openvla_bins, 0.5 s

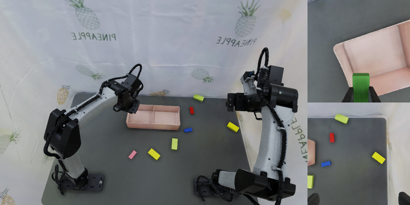R 346 8 736, 0 9 100, 100 4 0, 94. L -113 32 921, 9 31 95, 94 29 -19, 18. Camera 926, 2 -52 -85

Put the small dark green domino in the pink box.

128 128 128 128 128 128 255 144 146 165 129 114 94 0
